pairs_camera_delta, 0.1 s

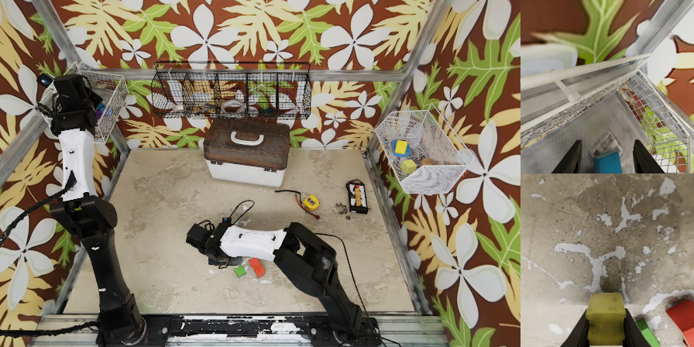R -107 283 876, 1 41 91, 100 -1 0, 28. L -582 -248 845, -52 -46 72, 66 -75 0, 43. Camera 898, 0 -62 -78

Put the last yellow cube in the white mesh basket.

R: position x=+12 y=-33 z=-37 rotation rx=+0.9 ry=+0.7 rz=+0.7 grip=-28 | L: position x=+3 y=-31 z=-56 rotation rx=+8.0 ry=-4.9 rz=+5.0 grip=+1
